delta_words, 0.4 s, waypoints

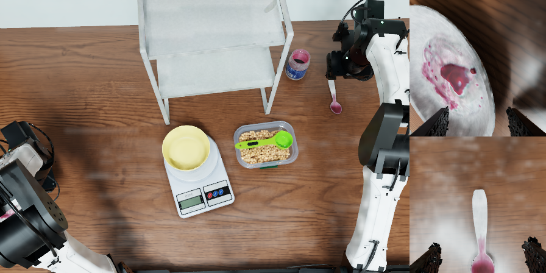R 341 842 497, -1 98 19, 100 1 0, 57. L -489 882 189, -54 81 -22, 75 59 31, 42. Camera 911, -3 93 36, 100 3 0

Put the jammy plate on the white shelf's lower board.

R right 0 tipaway 0 open 1 L right 3 down 4 cw 1 tipright 1 open 1
